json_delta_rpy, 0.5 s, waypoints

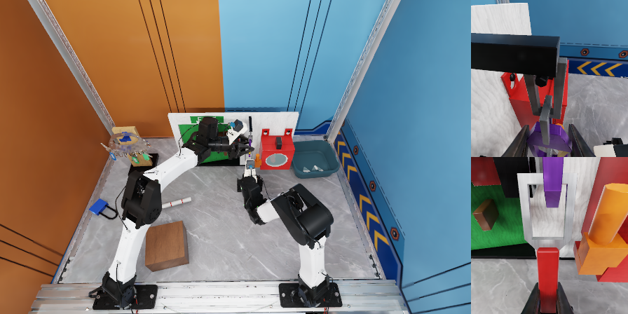R 447 -118 100, 96 2 -26, 1 -100 -1, 15. L 481 -123 232, 16 -96 -24, -99 -16 -1, 41. Camera -123 -69 888, 64 0 -77, -1 -100 -1

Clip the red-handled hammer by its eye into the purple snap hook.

{"right": {"position": {"x": -1.3, "y": -3.0, "z": -2.4}, "rotation": {"roll": -0.5, "pitch": 0.3, "yaw": -0.7}, "grip": 0.00}, "left": {"position": {"x": -0.1, "y": -0.2, "z": 0.0}, "rotation": {"roll": 0.6, "pitch": -0.5, "yaw": 0.1}, "grip": 0.32}}
